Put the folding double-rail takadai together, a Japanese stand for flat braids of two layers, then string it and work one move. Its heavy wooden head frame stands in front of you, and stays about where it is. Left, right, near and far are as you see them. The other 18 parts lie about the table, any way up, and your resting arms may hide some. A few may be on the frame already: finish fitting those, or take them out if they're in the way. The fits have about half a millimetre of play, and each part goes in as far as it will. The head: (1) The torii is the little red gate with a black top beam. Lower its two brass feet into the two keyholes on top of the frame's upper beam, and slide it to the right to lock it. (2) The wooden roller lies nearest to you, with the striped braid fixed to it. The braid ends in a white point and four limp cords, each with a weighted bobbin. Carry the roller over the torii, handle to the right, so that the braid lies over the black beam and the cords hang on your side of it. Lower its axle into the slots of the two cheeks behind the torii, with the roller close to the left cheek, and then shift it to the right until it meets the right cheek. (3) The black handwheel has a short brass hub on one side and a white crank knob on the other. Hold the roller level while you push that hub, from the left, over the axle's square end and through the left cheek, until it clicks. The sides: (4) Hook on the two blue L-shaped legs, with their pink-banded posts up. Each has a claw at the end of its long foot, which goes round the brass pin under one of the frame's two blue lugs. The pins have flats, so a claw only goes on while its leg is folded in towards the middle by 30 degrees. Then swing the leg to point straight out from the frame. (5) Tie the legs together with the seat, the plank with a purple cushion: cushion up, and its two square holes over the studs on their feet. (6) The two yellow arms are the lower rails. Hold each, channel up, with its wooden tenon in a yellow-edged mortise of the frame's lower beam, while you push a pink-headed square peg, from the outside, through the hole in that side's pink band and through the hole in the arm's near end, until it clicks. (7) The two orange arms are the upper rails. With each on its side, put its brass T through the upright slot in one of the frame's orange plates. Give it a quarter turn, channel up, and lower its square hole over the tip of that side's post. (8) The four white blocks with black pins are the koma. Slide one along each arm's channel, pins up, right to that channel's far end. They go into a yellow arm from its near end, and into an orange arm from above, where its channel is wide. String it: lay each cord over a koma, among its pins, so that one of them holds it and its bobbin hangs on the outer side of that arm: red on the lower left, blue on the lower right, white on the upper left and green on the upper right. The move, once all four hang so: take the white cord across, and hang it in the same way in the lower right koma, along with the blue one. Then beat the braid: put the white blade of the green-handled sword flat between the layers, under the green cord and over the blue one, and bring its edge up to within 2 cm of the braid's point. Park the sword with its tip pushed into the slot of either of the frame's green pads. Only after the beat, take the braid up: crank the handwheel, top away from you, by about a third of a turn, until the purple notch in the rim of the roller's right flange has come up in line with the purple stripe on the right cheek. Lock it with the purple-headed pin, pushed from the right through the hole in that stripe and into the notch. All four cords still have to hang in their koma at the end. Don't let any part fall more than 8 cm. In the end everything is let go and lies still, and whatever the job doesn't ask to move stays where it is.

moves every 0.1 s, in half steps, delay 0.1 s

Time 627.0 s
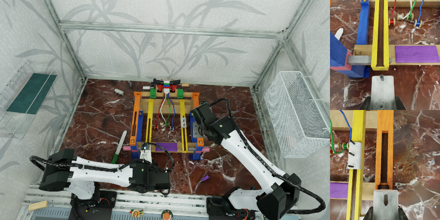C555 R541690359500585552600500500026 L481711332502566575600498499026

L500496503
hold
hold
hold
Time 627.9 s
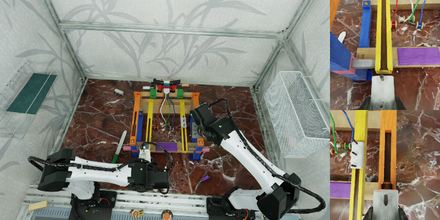C555 R540690359500585553600501500026 L480710334501565576600501499026

R503518500 L506502511
R504518499 L506502506
R506520497 L506502503
R507520496 L506502500
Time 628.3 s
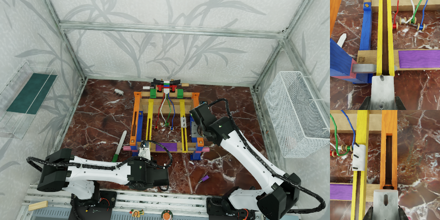C555 R539690360499584554600501500026 L480710335501565576600501498026

R507520496496502496500 L506502500
R507520496496502496500 L506502500
R507520496496502496500 L506502500
R507520496496502496500 L503502500
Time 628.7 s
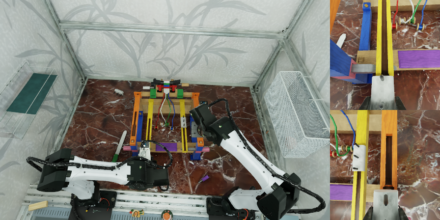C555 R539690360499584554600502499026 L480710335501565576600501498026

R507520496496502496500
R506516494
R504514496
R504514496
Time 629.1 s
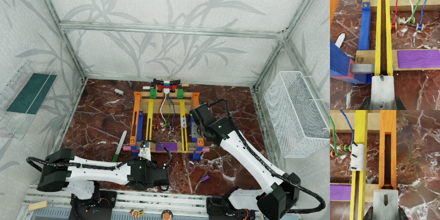C555 R540691360500584554600501499026 L480710335502565576600500498026

R504514496
R504512496
R504512496
R503510497
R503508497
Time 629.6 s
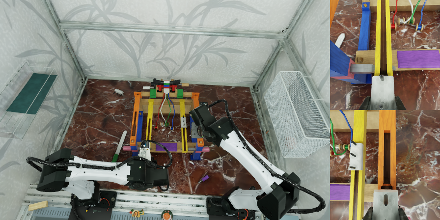C555 R540691360500585553600501498026 L480710335502564576600500498026

R503508497
R503508497
R503508497
R503508497
R503506497
R501504499
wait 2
L501500501
L500502503
hold
